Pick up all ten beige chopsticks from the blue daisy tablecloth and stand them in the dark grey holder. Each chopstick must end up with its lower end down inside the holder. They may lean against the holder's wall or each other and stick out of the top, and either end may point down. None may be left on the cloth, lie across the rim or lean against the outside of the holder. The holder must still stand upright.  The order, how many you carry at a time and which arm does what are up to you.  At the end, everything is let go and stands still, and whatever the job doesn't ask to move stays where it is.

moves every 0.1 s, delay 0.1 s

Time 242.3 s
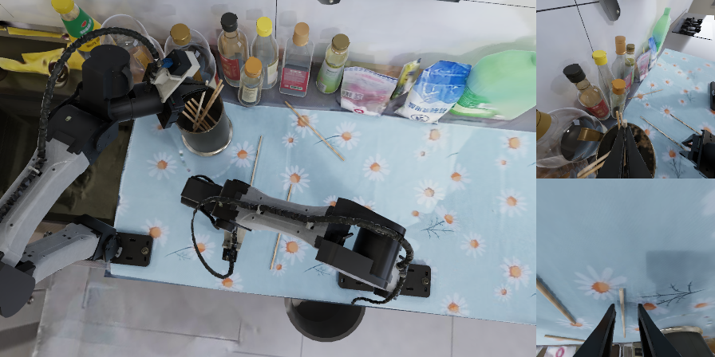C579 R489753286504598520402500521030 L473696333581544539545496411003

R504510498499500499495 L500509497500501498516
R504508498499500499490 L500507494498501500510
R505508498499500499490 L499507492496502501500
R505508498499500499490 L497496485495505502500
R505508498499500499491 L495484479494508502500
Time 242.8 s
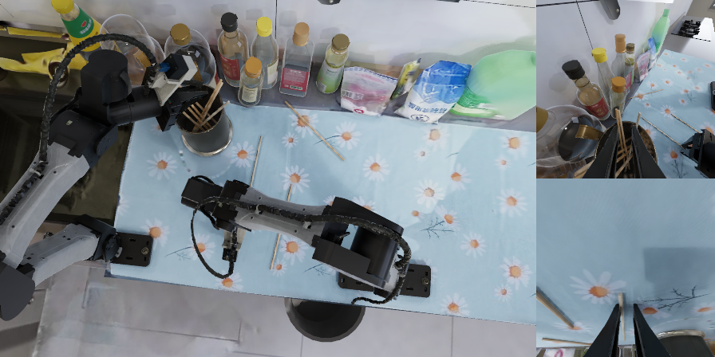C579 R489755287504598520402500521017 L473697332582543539545495411018

R506501498499500499492 L488479465497519502506
R506494497499500499494 L482483451500529502506
R512474484485507500495 L474502437499538505500
R518454471471515502495 L471516428499543507500
R513426470463524509500 L469527426499546511508
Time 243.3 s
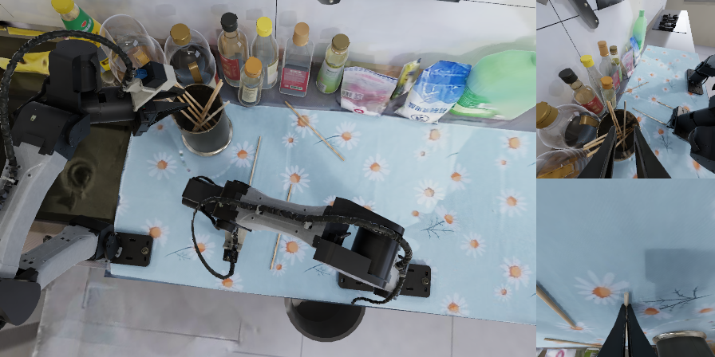C579 R491754285506599516403502522003 L465689322586546522525499403024

R505405477461532516500 L468534425498548513508
R497394487463536521500 L472543428499546518500
R494392492465538522505 L474548431501543522500
R490395501467540522500 L485551435506536527500
R486397509468542523500 L495556438508529531500
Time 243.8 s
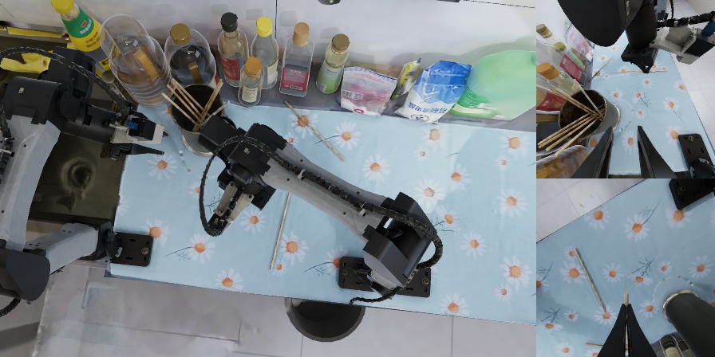C579 R491724286480596479420497560003 L456701303575564486477505403031

R479400522472544524500 L513553437514524530500
R474403532474545525500 L526548444520519528500
R469409543478546525500 L539546447524521525500
R466416551480547525500 L547547452526523523500
R466420558485548525500 L552548460529529522500
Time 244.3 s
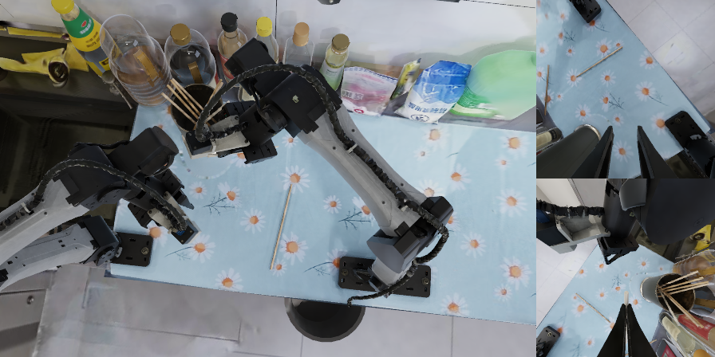C579 R484690300440578481467497594003 L468717271541588476430514430031

R466418565492549526500 L554550467530535523500
R469421568499550527500 L558542479531540519500
R472425572505552526500 L561533486530545515500
R477440567508551524500 L556526493527545511500
R478447560512550523500 L550526496525545511500
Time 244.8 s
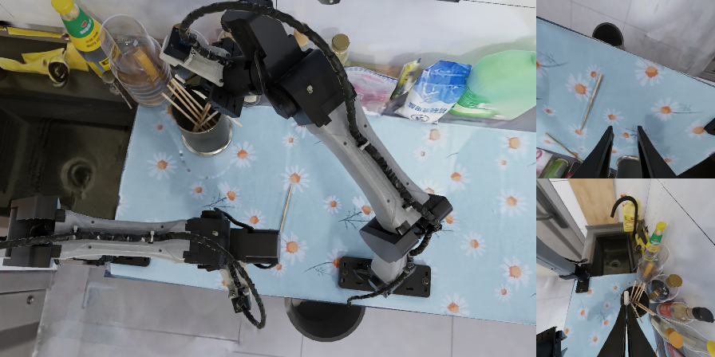C579 R472670321422560520526503596003 L494735254509599496402508479031

R480474540510538516500 L535524499519535510500
R483498525507527510500 L525522499514527509500
R492496516506517508500 L508516500510517509500
R499480512507511509500 L497512501507511508500
R503462510509508511500 L490509501505507508500
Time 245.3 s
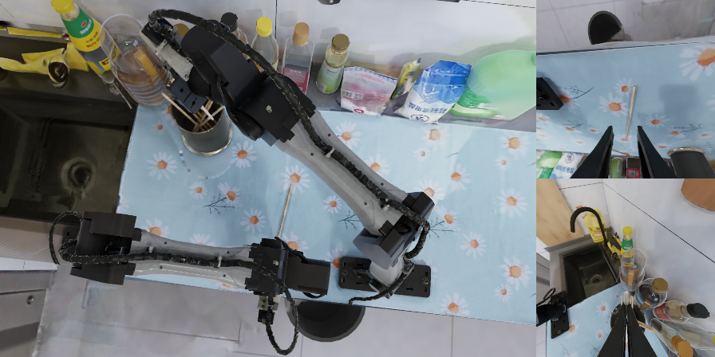C579 R464676329432557546557501582003 L511741251508599511401506515031

R503460508509505511500 L487510500504505508500
R503463504508503509500 L487510500503504508500
R503464503508502509500 L487510500503504508500
R503467502507502508500 L488509500503503507500
R504471500506501507500 L490507500502502506500
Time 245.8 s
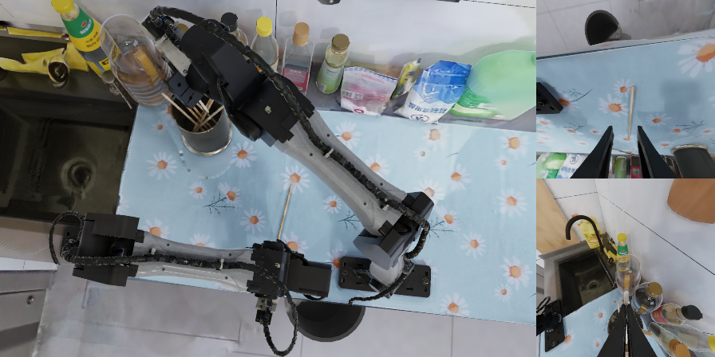C579 R463673332432552552561501580003 L510742251505599512402503519031

R503479499504501505500 L493504500501501504500
R501489500 L496502501
L498501501
R499504501
R499505501
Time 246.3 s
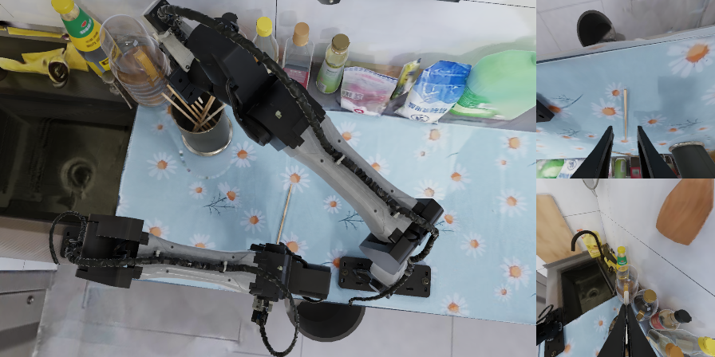C579 R464665332429545555561500579003 L508743251501599514402498521031

R499505501
R499505501
R499506501
R499507500
R499507500
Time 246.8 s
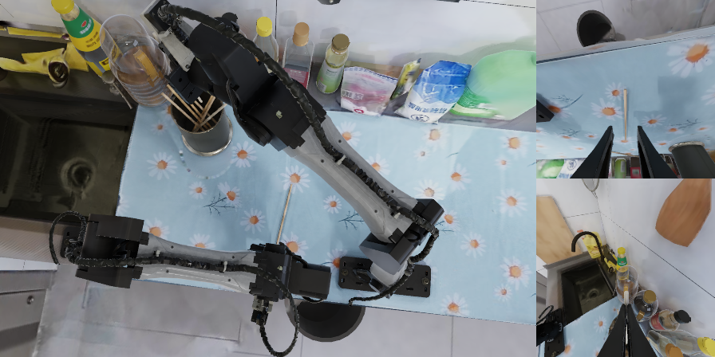C579 R464665332429544555562500579003 L508743251501599514402498521031

R499507500
R499507501
R499506501
R499506501
R499504501
R499502500
hold
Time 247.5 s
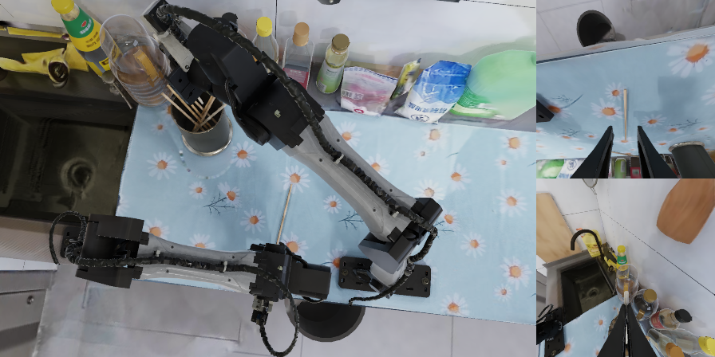C579 R464666332430546555562500579003 L508743251501599514402498521031

hold
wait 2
R498503503503500503500 L500512500
R495506505506500506500 L501523500
R495526504506500506500 L501530500
R498534501506500507500 L503529500
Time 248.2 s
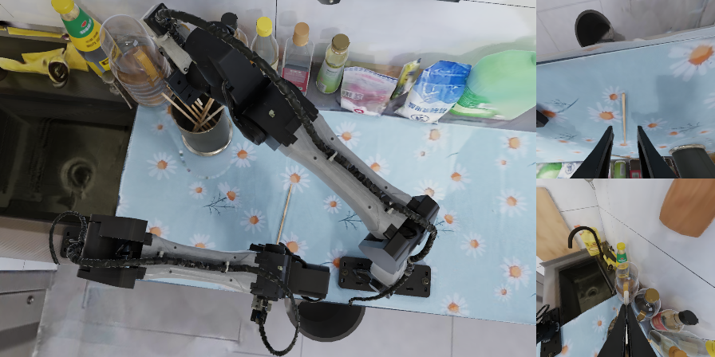C579 R463673333430547554562501579003 L507747251500599514402497521031

R502535498507500507500 L506520499500500497500
R503533497507500508500 L508513499499500496500
R503528497507500507500 L507508499499500496500
R503525497506500506500 L505508500
R502513498505500505500 L503509499
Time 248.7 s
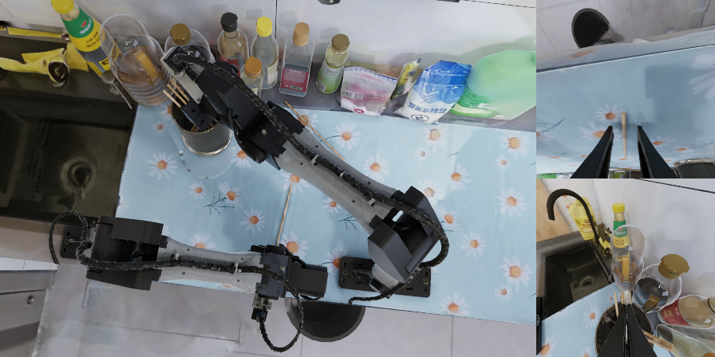C579 R464702331432551553562501579003 L508754251500599514402498521031

R502505498504500504500 L502510499
R501496498504500504515 L502508499500500499495
R502494497503500503515 L502506500500500499495
R504494496501500501510 L501506500500500499490
R505494494500500500500 L500506500500500500490
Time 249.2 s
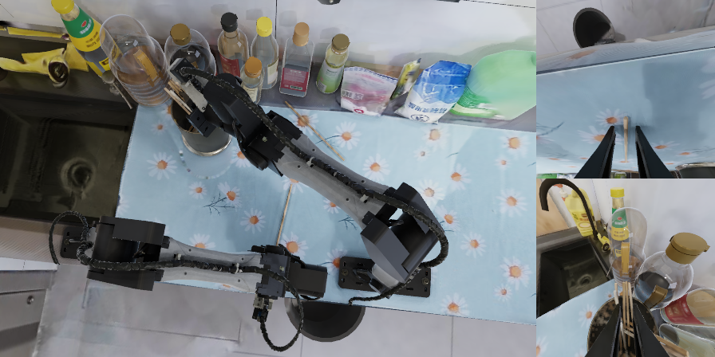C579 R465708331432550553562501579017 L508756251502599514402499521025

R510481491499500498500 L500507500500500500490
R514469489498500497500 L500507500500500500491
R519461486498502496506 L500500500500500500492
R523456484498503496507 L499493500500500500494
R530470481496503493500 L490480500497489504495
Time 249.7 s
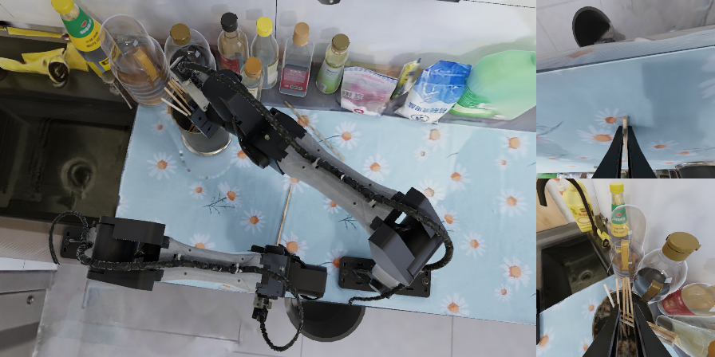C579 R468704329435555552562501578021 L508756251501599514402498521006

R534485477492503490500 L480466500493478508500
R540500476489502488500 L480449502489466506500
R545506475488502487500 L482439505485457504500
R550508476488500487500 L484429511482450499500
R554510477489498488500 L485422513480446496505
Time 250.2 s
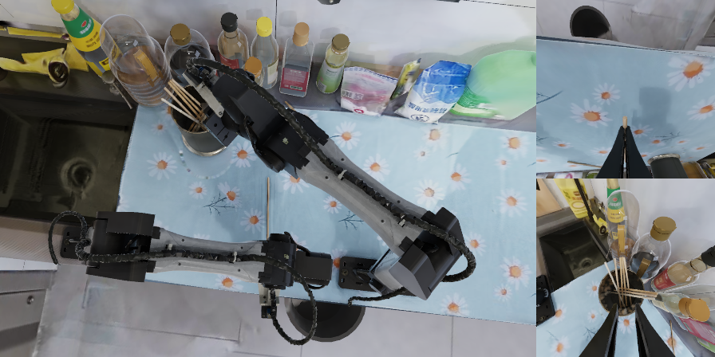C579 R480701322444568547565500576023 L505745254492600505401493491003

R557516478489497488500 L484418518479443492500
R558524476489495487500 L483416522479442489500
R559533475489494487500 L482415529480442486500
R559536476489494488500 L483414534481442483500
R559539477490494489500 L484415540484444479500
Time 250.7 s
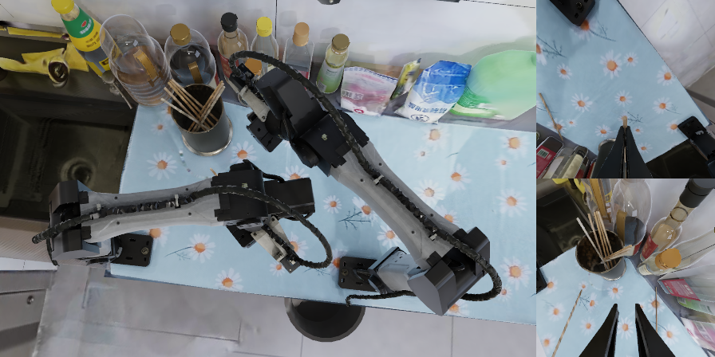C579 R502707318456581539567501574023 L501716270511598485430497429003

R556539478492495490500 L485418543486446477500
R553541479492495490500 L485421547489449476500
R551542480493496490500 L485423550492452475500
R547542483493497490500 L487425555495457475500
R545543484493497490500 L487427558497461475500
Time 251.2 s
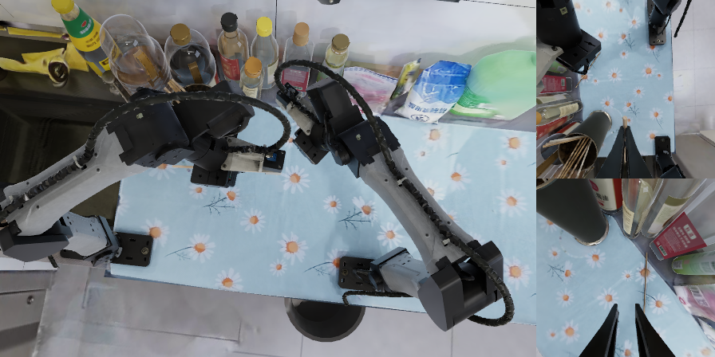C579 R526724313470591529569500573023 L493687294545589495491499400003

R540540488493498491500 L489431563500467474500
R537537493493499491500 L492436568502471473500
R531534497492500491500 L497451570504477474500
R527534499491501491500 L502459573508481473500
R520529500491501493500 L500480559507486479500
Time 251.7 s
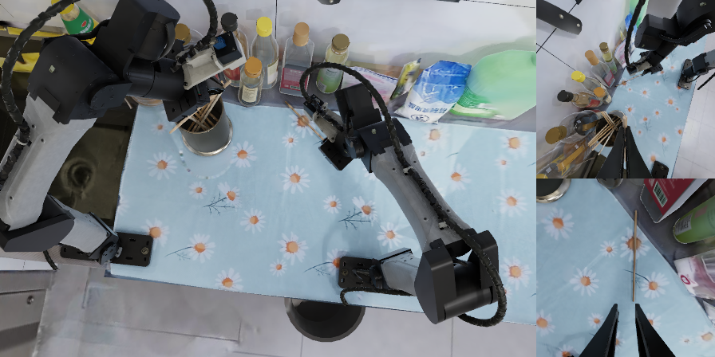C579 R541738312482596520572499570023 L485666323564574522535498406003

R515522501492501494500 L496496547506490483500
R509513499494500497500 L499497526504495488500
R505504499497498498500 L502484512507498489500
R502498499 L506468503510501488500
R501497498 L506469501509501489500
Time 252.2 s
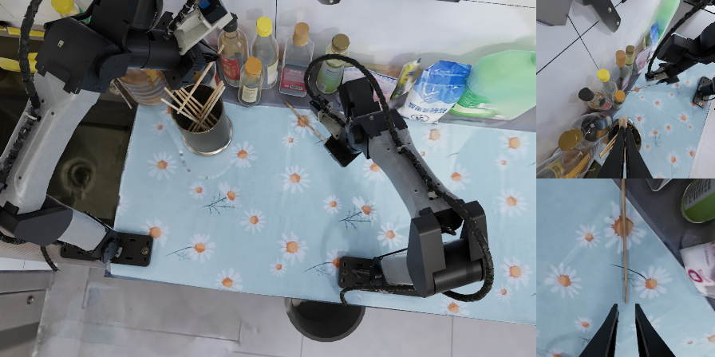C579 R546745313488598513574500567023 L482672337566569529547493412003

R501498496 L504473499507501491500
R501499496 L503476499506501492500
R501499496 L502479499506501493500
R501499496 L501484500505500495500
R501499497 L501491501503500497500
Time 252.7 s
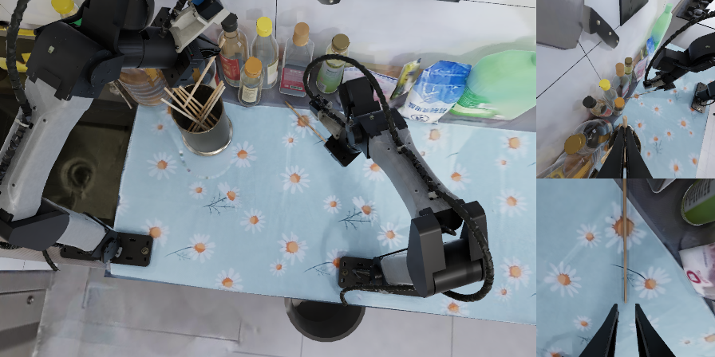C579 R546745312488599512573500569023 L483666337571563532545495411003

R500499498 L500499502
L500504502
L500505502
R499498500 L500505501
R499498500 L500505501
R499498500 L500505501
L500504501
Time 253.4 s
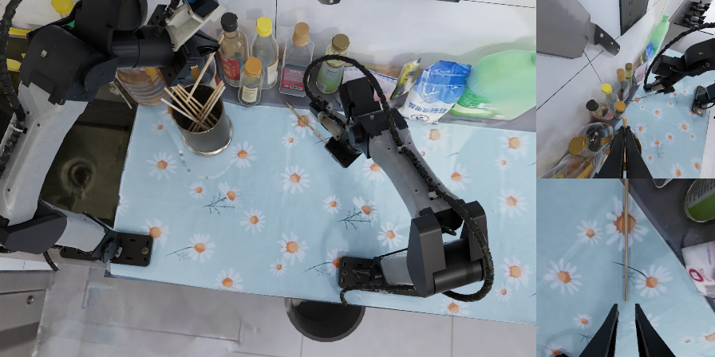C579 R546745312488599511572501569023 L483664337572560534545496411003

R499498501 L500503501
L500502501
L500502501
L500502501
L500502501
L500502501
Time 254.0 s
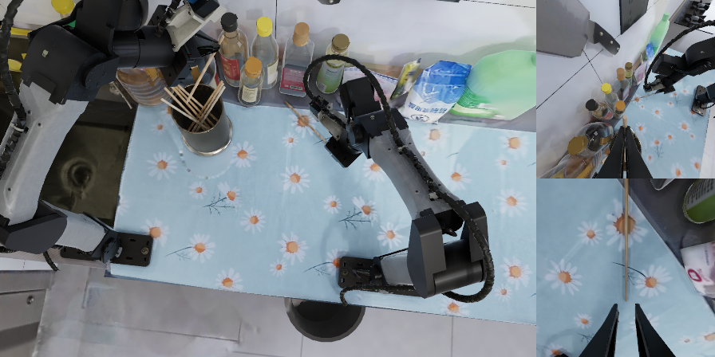C579 R546744312488599512572500569023 L483664337572560534545496411003

hold
hold
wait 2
R499511500 L502501503505501495500
R498522501 L504501507511501489500
R498530501 L499515502513502485500
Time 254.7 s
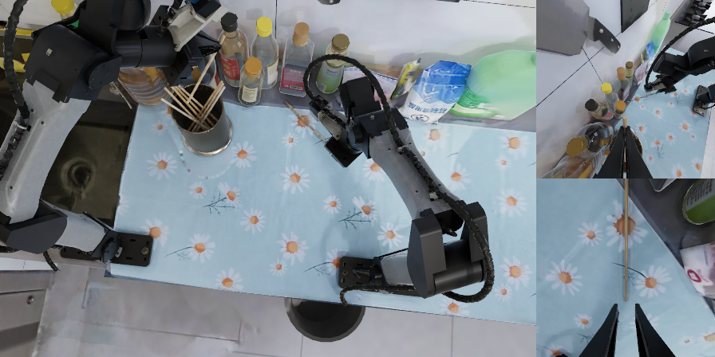C579 R546744313488598513572500569023 L483668338572561533545495411003

R500537499 L494516497517503482500
R501534498 L490521492517503481500
R500528498 L489524492516503481500
R501522498 L491525493513502484500
R501520497 L492525494511501487500
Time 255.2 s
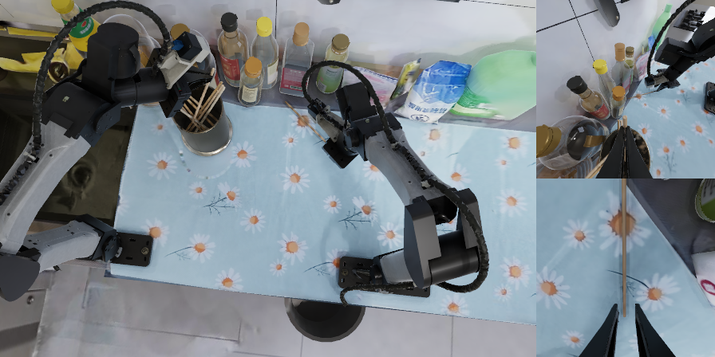C579 R546752314487598514572499569023 L476691334578550536545494411003

R502521495497501499500 L496514495509501490500
R502523494497501499500 L497506496507501492500
R502521493497501499495 L499495498506501494515
R502519492496501499495 L500491498504501496515
R502516493496501499490 L500489495502502497510
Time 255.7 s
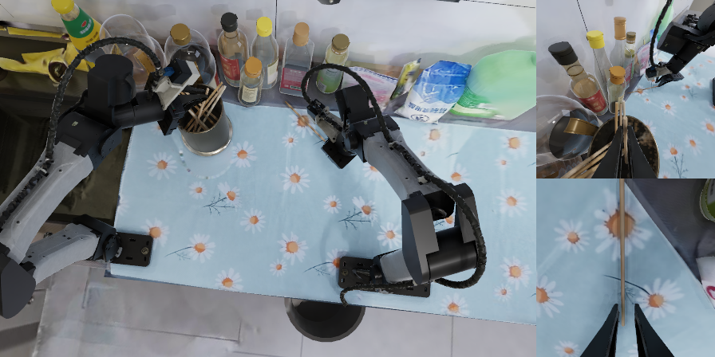C579 R545754314487598515572499569021 L472703332581545538546493411013

R502515493496501499490 L500490492500502498500
R502515492496501499492 L496477490499501499500
R502514492497501499494 L492465488498501500500
R502506492497501499495 L488453489499498500506
R504498492497501498495 L486451489501496501506
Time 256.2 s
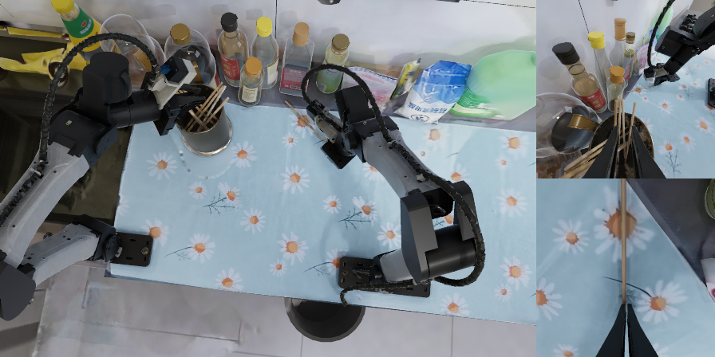C579 R545755314486598515572500569002 L471699331580547538546491412019

R512479477498493499500 L484461485499494502500
R519461463500485501500 L481471486498492504500
R525461450501476501500 L478478488497489506540
R528471444501471501505 L476481489496488507540
R523508450496473498500 L475484490496486507540
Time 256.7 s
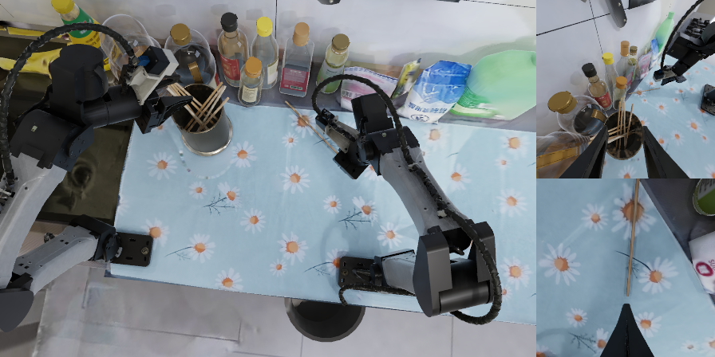C579 R551746306483597516565498576000 L465685328576549543552493415053

R518537458493476495500 L474487490496485507531
R509537475494482496500 L473491490496484507520
R504525491499488498500 L472492490496484507505
R501509505504493500500 L472493491496483507500
R500504507505496500500 L473494492495483507500
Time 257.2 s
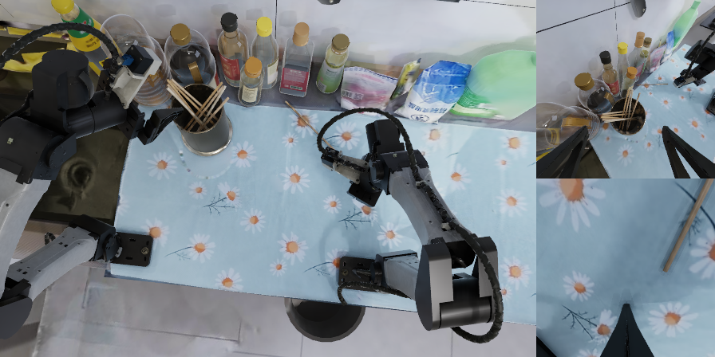C579 R557755294484599504548504588000 L457682325564557551566494425093

R500502504503497500524 L473496492495483506500
R501501501501497500524 L473497492495483506500
R501499499500497500515 L474499491495484506500
R501497498 L474498492495484506500
R501489497 L475498493496484505500
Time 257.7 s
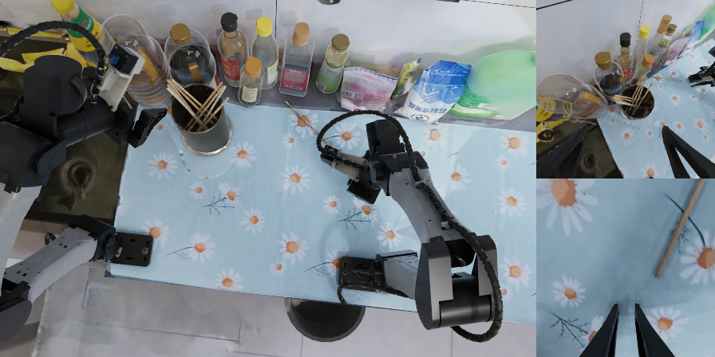C579 R557756296484598508546500589023 L448683323548567557579495439093

R501481497 L476498493496484505500
R499466495495502496500 L477499494496485504500
R496453495493506492500 L478498495496485504500
R479457508494506490500 L480498496496486503500
R464467516495506488500 L480499497496486503500
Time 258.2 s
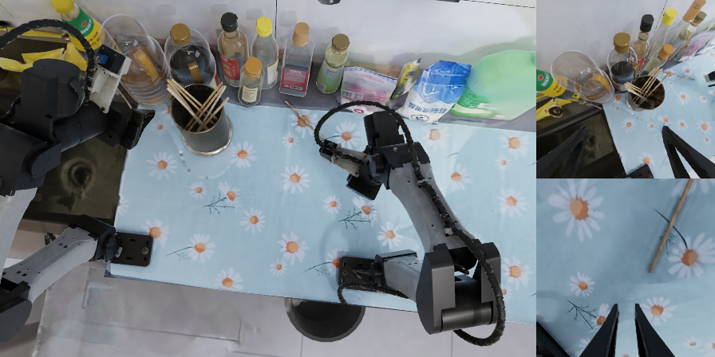C579 R555747297487599506547501588023 L441685321536573558588495452093

R451486523493505487500 L482500498497488503500
R446497528493505487500 L484500498497489503500
R449502529496502489500 L487498499499492502500
R453503527498500492500 L490496500500493501500
R474499516499500495500 L492495500501495501500
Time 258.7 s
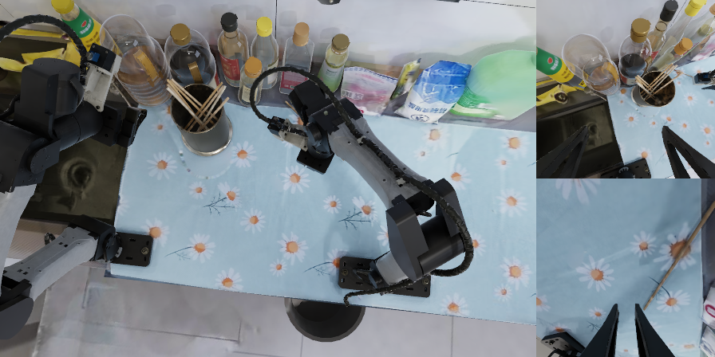C579 R531744308499600499545502589023 L437687321527577557592495462093

R491496507499501496500 L494494500501496501500
R503494500499502497500 L495494499501497501500
R504493500500501497500 L495493499501497500500
R503493501 L495493499502497500500
R503493502 L496494499
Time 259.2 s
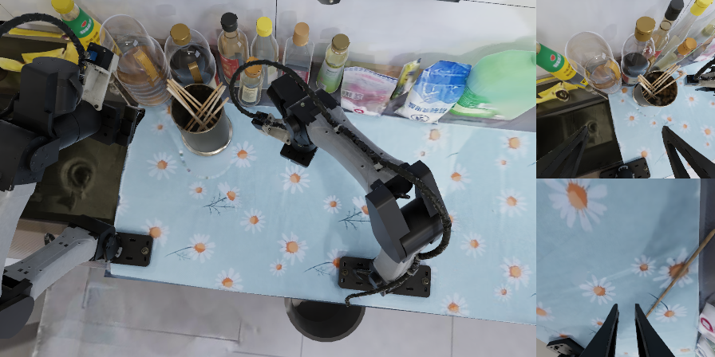C579 R526745310501600497545502590023 L436686321526578557593495464093

R502494502 L497496499
R502496501 L498497499
R501498500 L499497499
hold
hold
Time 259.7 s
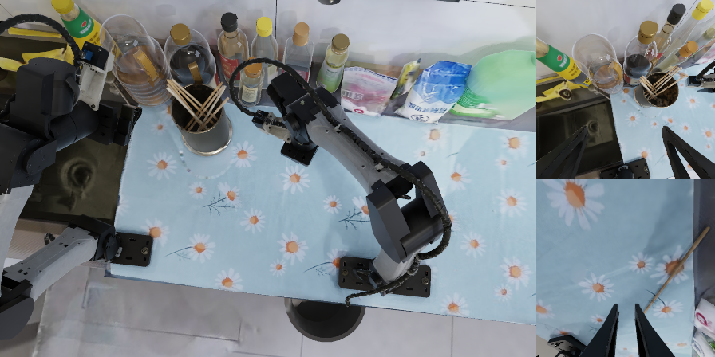C579 R526744311503600498545501589023 L435685321525577559594496466093

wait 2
R511499502501507501500
R524499504501514501500
R539499504501521501500
R549499503501525501500
R546499502501522500500
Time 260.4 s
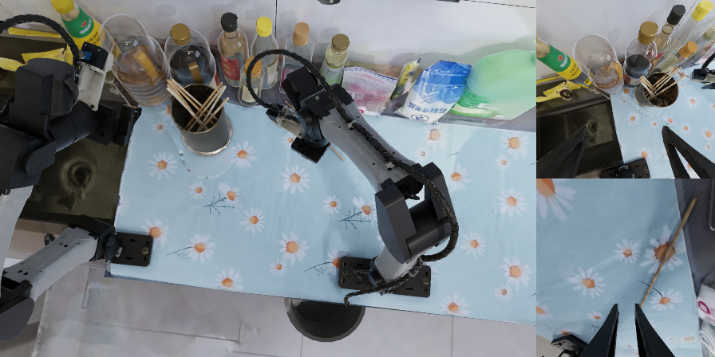C579 R534743312503600497557501582023 L435685321525577559594496466093

R541500502501519500500
R524502500500511500500
R512503497500505501500
R503502496
R500502495
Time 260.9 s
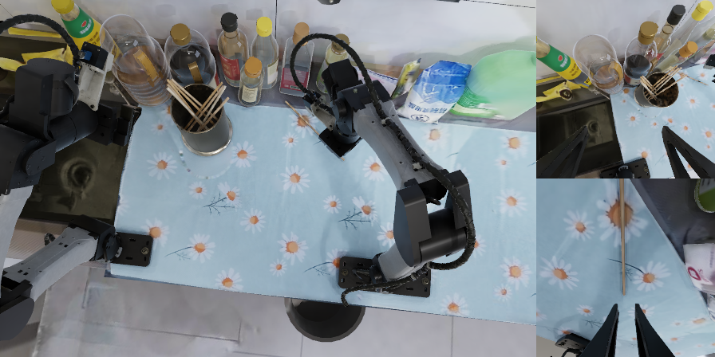C579 R547743313502600497573500568023 L435685321525577559594496466093

R499501496
R500501496
R500501497
hold
hold
